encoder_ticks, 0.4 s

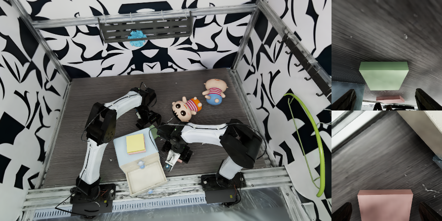R joints 54 89 49 -49 -5 -94, 134 -97 30, -6 6 -100, 54 84 2, 87. L joints -36 131 104 -72 25 -69, 294 14 33, -34 -26 -91, 59 -80 1, 78. Camera -170 -38 909, 55 -3 -83, -8 -100 -2
2668,3066,2607,1491,1993,979,87,1642,3544,3231,1234,2327,1259,78

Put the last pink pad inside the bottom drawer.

2672,3078,2591,1517,1995,979,87,1642,3544,3231,1234,2327,1259,77
